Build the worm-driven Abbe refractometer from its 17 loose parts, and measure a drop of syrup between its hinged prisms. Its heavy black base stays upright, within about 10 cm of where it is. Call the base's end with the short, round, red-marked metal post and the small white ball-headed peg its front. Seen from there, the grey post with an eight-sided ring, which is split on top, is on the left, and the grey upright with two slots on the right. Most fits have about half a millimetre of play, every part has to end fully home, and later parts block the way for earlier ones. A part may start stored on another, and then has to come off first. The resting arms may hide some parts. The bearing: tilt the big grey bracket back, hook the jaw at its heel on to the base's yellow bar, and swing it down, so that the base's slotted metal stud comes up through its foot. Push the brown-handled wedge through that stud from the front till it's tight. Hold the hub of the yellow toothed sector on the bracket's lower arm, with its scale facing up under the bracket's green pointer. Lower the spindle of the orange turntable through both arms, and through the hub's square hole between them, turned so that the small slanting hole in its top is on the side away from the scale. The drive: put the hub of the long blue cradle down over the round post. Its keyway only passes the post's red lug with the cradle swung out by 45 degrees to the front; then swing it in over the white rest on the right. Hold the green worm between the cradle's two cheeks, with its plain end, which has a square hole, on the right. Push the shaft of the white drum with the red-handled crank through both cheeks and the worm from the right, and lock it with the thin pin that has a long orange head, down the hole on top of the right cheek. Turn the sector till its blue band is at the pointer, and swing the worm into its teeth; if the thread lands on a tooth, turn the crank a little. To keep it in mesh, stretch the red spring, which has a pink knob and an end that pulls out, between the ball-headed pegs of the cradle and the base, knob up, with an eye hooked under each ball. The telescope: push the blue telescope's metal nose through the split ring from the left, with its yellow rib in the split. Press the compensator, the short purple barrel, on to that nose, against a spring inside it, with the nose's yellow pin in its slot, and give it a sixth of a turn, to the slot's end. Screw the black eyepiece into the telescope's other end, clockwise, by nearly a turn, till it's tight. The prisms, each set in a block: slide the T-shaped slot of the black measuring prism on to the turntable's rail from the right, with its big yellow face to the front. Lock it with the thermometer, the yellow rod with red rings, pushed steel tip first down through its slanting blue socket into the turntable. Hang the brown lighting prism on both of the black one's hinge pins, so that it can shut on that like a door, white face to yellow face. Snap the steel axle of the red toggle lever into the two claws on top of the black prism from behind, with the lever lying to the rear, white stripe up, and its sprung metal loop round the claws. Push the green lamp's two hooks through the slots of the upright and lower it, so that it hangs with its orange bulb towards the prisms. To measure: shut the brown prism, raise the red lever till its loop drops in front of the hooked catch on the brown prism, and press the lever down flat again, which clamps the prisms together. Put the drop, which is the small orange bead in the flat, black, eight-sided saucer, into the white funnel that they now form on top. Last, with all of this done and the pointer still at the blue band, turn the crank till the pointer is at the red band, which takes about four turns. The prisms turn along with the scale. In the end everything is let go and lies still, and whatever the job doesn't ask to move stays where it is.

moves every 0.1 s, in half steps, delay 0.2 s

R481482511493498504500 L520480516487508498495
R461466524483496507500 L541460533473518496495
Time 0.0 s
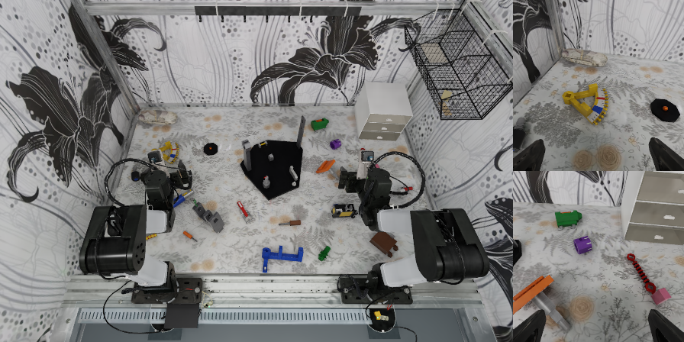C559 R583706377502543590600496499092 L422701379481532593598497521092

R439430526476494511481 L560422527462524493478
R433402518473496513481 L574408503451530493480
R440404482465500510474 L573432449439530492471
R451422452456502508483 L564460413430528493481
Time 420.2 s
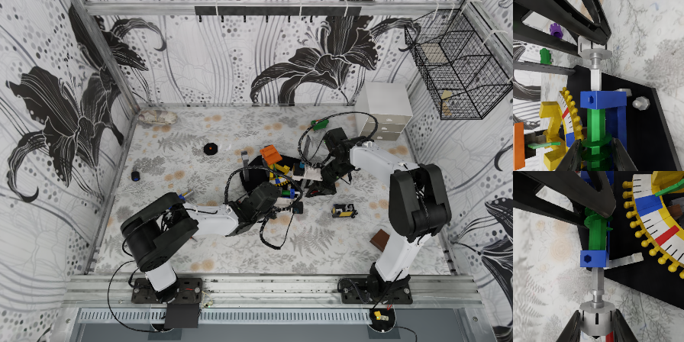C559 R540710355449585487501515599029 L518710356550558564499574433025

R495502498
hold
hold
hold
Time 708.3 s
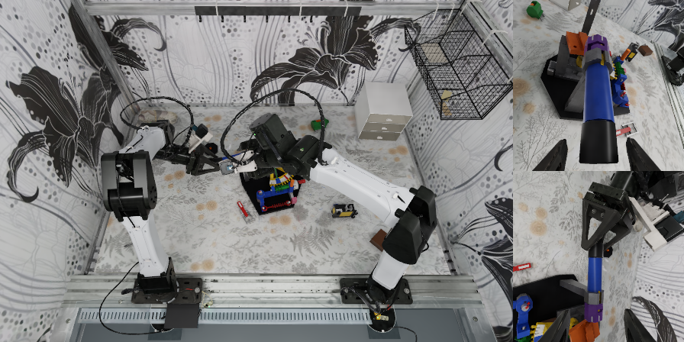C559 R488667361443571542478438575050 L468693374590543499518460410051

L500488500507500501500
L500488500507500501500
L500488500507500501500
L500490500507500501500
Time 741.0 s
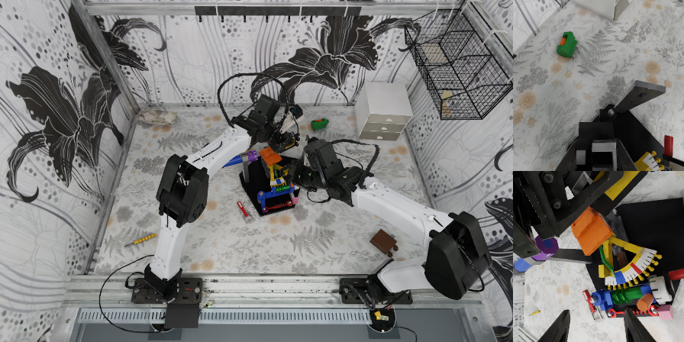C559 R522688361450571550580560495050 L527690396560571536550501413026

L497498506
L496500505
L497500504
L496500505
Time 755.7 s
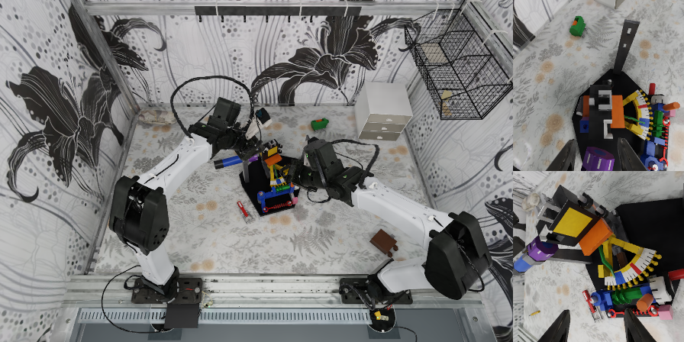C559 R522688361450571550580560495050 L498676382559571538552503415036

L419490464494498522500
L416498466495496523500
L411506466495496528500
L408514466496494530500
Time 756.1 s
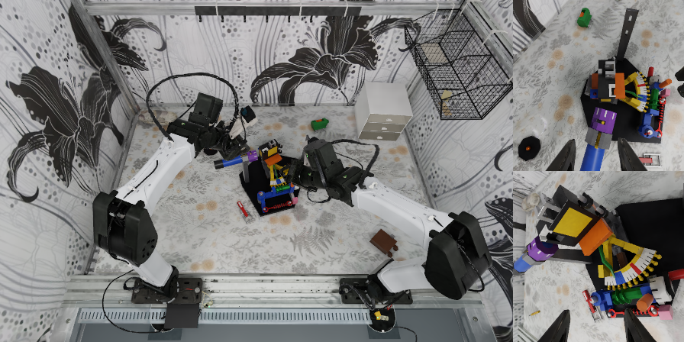C559 R522688361450571550580560495050 L486672377554575538553504416036

L410526465493494533500
L409536463491496534500
L409538463490496535500
L408538461490496535500
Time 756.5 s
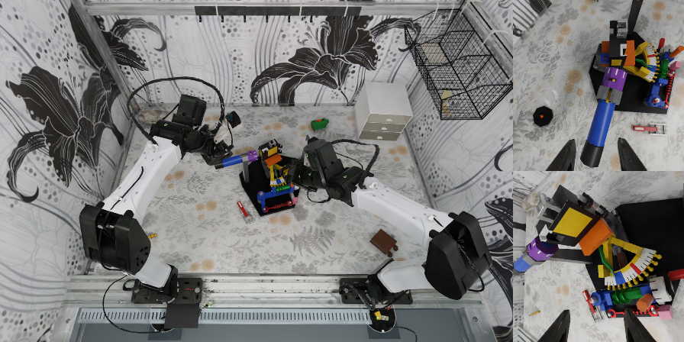C559 R522688361450571550580560495050 L473674372543582538555510417036

L411536457490498535494
L412536455490498535494
L414536456487500534500
L415538453485500535500
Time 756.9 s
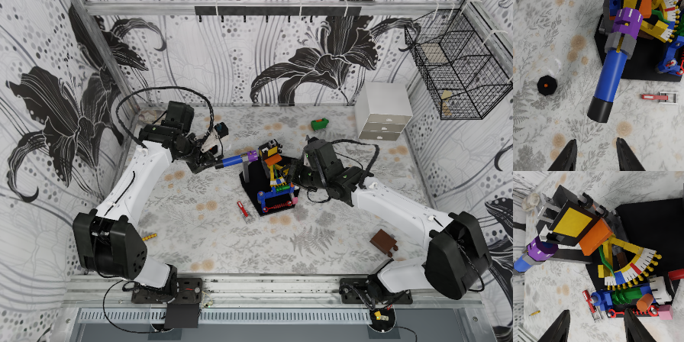C559 R522688361450571550580560495050 L460679367530589534555513417031

L416540450485502535500
L418540445482502535500
L418538442482502535495
L421536443481504533495
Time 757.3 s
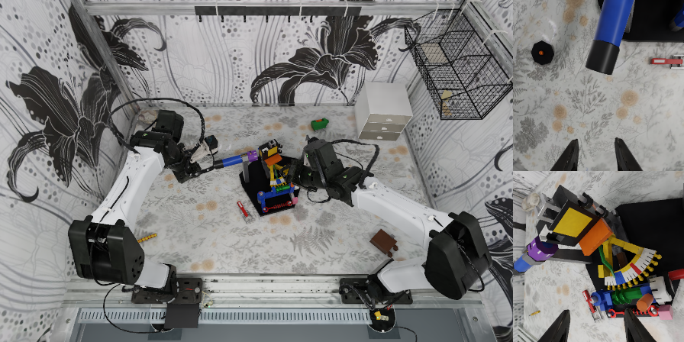C559 R522688361450571550580560495050 L448685360516595527553515416031

L423538442480504531500
L423538437479506532500
L425538434476506531500
L428538434476508531500
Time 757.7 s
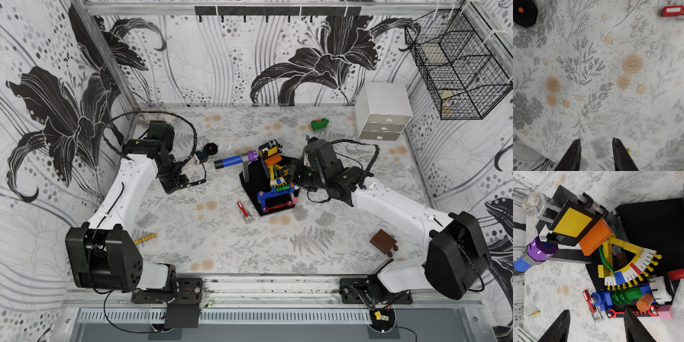C559 R522688361450571550580560495050 L437691353504598520550515415027

L429538432475508530495
L432540430474508528495
L436536432475508525500
L439538433474510523500
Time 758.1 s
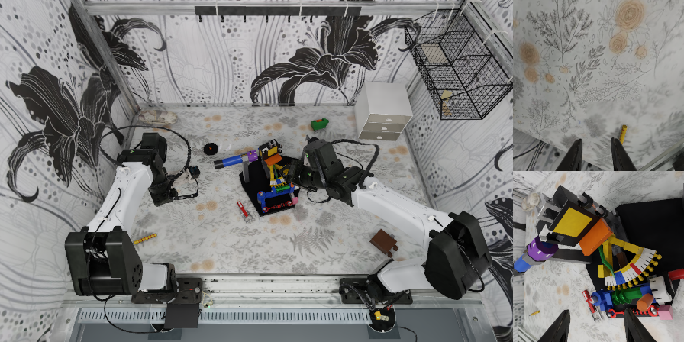C559 R522688361450571550580560495050 L428698343492599509546512412022

L440540432474510523500
L452532444478510519500
L455534451482508517500
L458536461485508515500
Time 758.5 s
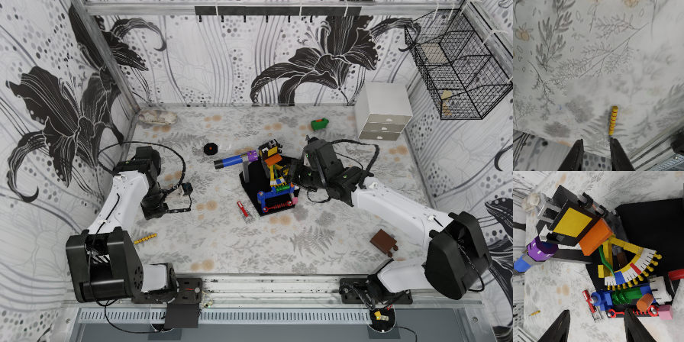C559 R522688361450571550580560495050 L420705333484599497542504409022

L466530466487506514500
L470528475490506510500
L474526482492504511500
L475528479491504509500
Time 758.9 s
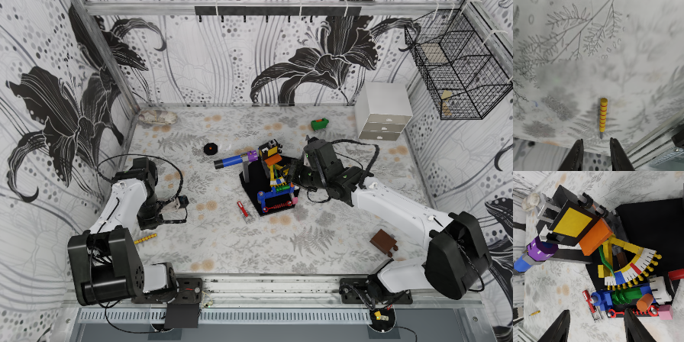C559 R522688361450571550580560495050 L415710328481598493540501408022

L479526482493504508500
L481522485494502506500
L483520489494502506500
L484516488494502506500
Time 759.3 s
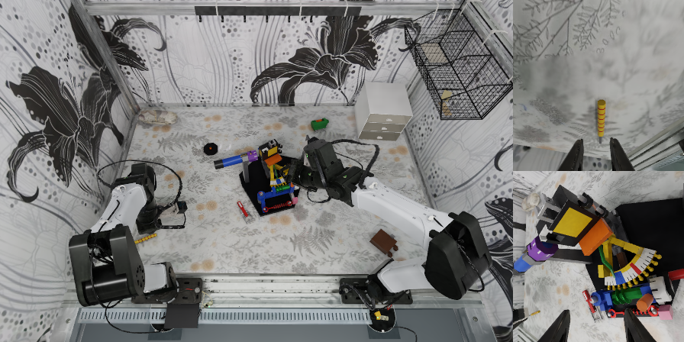C559 R522688361450571550580560495050 L413715326479598492539501408022

L486518487493502504500
L487518484491500505500
L488518486491500505500
L491514487491500505500
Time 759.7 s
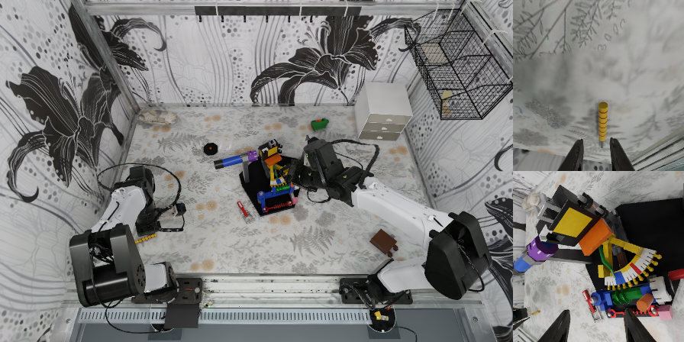C559 R522688361450571550580560495050 L412717326479598493538502408022

L492508486491500505500
L492504486491500505500
L494504485491500505500
L494504485490500503500
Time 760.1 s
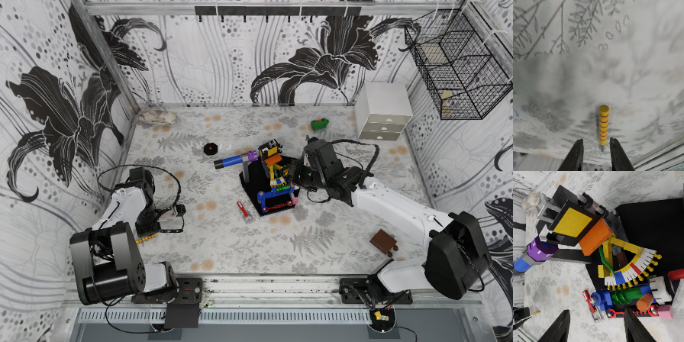C559 R522688361450571550580560495050 L412718326479597493538502408022

L494504485490500503500
L494504485490500503500
L494504485491500505500
L494504485491498505500
L495502487492498502500
L496502489492498502500
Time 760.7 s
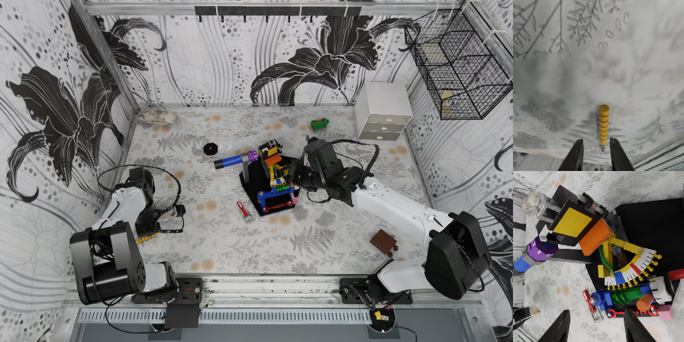C559 R522688361450571550580560495050 L411718326478597493538502407022

L498502488492498502500
L498502488494500501500
L499500489495500503500
L499500489495500503500
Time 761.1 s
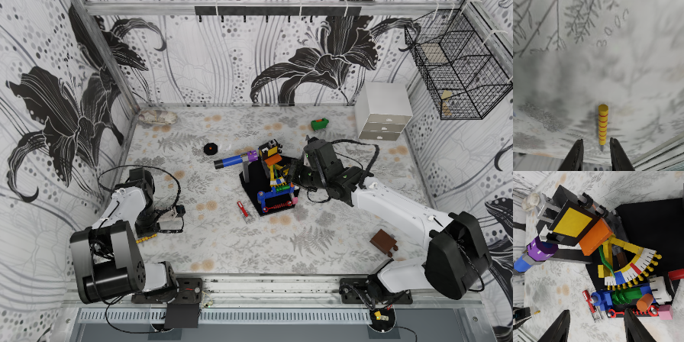C559 R522688361450571550580560495050 L411718325478597492538501407022

L499502489495500503500
L499502489495500503500
L499500489495500503500
L497500490495500503500
L497500490495498503500
L497500490495500503500
L497500490
L498500492
L498500492
L497500490
L498500492
L498500492
L498500492
L497500490
L497500490
L500500491
L500500491
L500500491
L500500491
L500500491
L500500491
L500500491
L501500493
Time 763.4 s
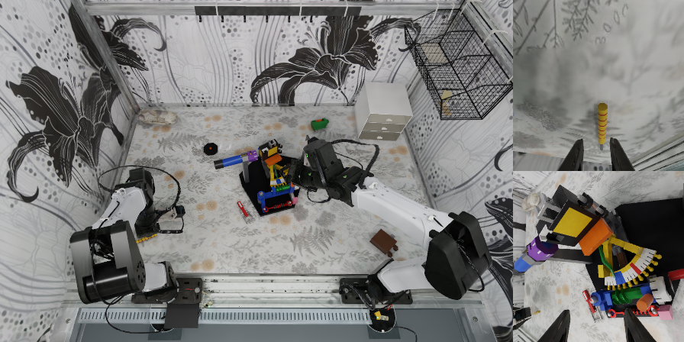C559 R522688361450571550580560495050 L411718325477597492538501407022

L501502493
L500502496
hold
hold
